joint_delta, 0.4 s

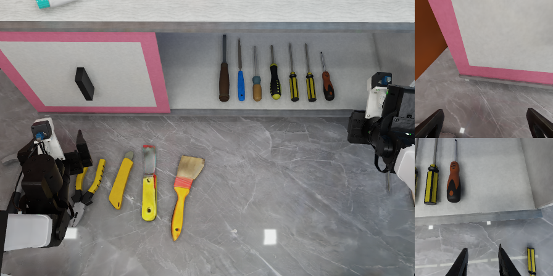R joints -8 89 52 -13 -3 -3, 399 -352 100, 63 -4 -77, -8 -100 -1, 36. L joints -1 90 15 58 -13 -2, 361 339 84, 92 22 -34, 20 -98 -7, 96. Camera -1 -9 879, 42 1 -91, 0 -100 -1

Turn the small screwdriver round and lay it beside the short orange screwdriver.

R395541550383465417501
